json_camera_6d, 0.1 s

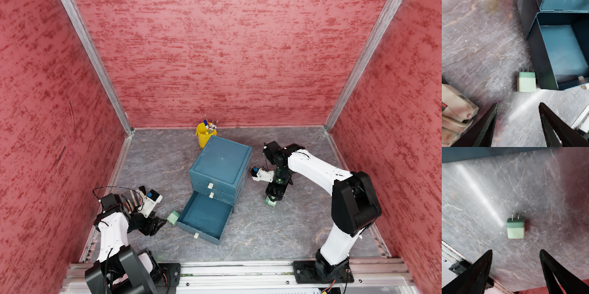R 226 186 878, 0 67 75, 46 -66 59, 71. L -246 279 830, 46 18 87, 81 32 -49, 61. Camera 880, 0 -65 -76
{"right": {"position": [0.226, 0.186, 0.878], "rotation": [-0.888, -0.339, 0.309, 0.459, -0.663, 0.591], "gripper": 0.071}, "left": {"position": [-0.246, 0.279, 0.830], "rotation": [0.370, -0.929, -0.003, 0.810, 0.325, -0.489], "gripper": 0.061}}

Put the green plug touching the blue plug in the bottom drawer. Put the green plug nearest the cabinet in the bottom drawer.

{"right": {"position": [0.224, 0.189, 0.883], "rotation": [-0.896, -0.330, 0.297, 0.444, -0.685, 0.578], "gripper": 0.072}, "left": {"position": [-0.236, 0.280, 0.828], "rotation": [0.336, -0.941, -0.030, 0.793, 0.300, -0.531], "gripper": 0.062}}
